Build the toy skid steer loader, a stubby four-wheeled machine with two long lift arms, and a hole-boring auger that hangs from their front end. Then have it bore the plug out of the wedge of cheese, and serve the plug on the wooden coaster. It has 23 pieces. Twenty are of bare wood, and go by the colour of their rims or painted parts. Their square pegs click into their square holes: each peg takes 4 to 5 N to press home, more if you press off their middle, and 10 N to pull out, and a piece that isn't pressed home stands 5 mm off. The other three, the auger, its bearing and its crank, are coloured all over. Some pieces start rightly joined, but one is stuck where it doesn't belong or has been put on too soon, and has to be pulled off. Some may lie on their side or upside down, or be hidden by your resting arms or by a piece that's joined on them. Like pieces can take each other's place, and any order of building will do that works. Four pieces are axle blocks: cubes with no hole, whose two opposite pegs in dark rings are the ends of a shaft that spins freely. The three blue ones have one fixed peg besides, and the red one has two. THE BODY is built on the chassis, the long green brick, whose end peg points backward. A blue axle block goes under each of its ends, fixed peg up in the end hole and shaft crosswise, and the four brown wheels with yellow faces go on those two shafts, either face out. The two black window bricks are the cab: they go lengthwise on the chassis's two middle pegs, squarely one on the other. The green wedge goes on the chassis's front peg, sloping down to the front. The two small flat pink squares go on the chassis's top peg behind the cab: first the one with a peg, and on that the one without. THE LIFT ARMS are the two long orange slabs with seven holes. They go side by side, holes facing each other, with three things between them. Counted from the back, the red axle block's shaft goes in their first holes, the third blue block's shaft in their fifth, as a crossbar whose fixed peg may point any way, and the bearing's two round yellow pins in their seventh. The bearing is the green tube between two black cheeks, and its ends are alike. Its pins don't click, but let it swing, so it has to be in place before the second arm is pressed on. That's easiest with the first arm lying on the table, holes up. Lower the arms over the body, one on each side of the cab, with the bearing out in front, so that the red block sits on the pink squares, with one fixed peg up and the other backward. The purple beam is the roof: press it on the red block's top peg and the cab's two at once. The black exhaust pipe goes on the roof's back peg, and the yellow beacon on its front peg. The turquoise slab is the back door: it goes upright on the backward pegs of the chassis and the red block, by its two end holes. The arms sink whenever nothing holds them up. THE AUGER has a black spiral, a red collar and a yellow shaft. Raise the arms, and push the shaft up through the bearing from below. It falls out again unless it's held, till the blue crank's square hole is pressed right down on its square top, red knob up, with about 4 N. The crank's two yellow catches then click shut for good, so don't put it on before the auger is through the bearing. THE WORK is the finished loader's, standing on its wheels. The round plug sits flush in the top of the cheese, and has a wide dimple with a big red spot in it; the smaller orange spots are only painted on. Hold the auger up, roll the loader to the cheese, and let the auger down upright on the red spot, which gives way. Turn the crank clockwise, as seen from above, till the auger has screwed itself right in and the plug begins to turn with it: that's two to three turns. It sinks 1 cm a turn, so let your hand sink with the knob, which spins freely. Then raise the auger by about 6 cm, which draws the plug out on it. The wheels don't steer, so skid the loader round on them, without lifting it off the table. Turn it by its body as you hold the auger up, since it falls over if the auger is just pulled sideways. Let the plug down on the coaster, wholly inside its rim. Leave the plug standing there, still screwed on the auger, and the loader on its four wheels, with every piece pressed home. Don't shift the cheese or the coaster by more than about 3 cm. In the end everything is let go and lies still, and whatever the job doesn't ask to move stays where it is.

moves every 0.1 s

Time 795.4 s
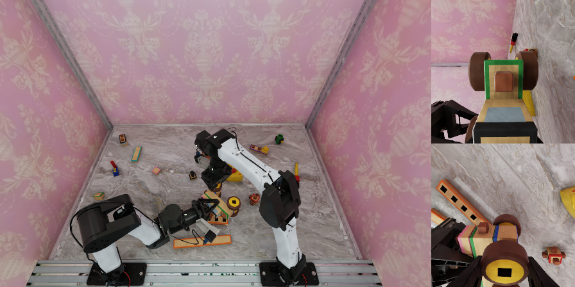C550 R500681349493599491570511570051 L503689334588510546492599493031

R502496500
R501496500
R501496500
R501498501
R501499501
